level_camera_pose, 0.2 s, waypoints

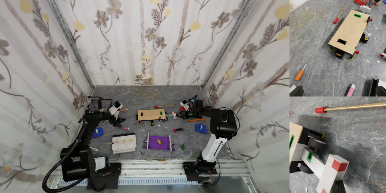R 282 854 509, -75 60 28, 66 63 42, 0. L -159 716 429, 70 58 42, 52 0 -85, 94. Camera 893, 1 77 64, 100 -1 0
R571714377425560528566563542000 L460679357570558542552500415094

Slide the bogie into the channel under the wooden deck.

R568714377425560528566563541000 L460679357569559542552500415094
